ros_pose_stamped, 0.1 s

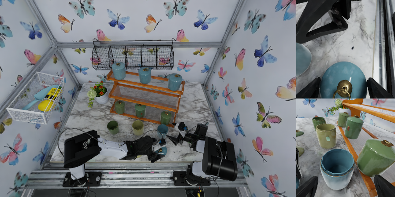R 255 -213 84, 52 82 -23, 86 -51 9, 89. L 146 -139 45, 19 -77 -61, -97 -25 0, 73. Camera -122 -59 872, 63 -1 -78, -1 -100 0
right_pose: {position: {x: 0.2551, y: -0.2129, z: 0.0845}, orientation: {x: -0.669, y: -0.410, z: -0.555, w: 0.276}}
right_gripper: {position: 0.0888}
left_pose: {position: {x: 0.1463, y: -0.1389, z: 0.0449}, orientation: {x: 0.709, y: -0.551, z: 0.347, w: 0.272}}
left_gripper: {position: 0.0730}

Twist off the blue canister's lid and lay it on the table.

right_pose: {position: {x: 0.2258, y: -0.2246, z: 0.1015}, orientation: {x: -0.677, y: -0.401, z: -0.524, w: 0.325}}
right_gripper: {position: 0.0892}
left_pose: {position: {x: 0.1479, y: -0.1526, z: 0.0267}, orientation: {x: 0.706, y: -0.549, z: 0.354, w: 0.276}}
left_gripper: {position: 0.0322}
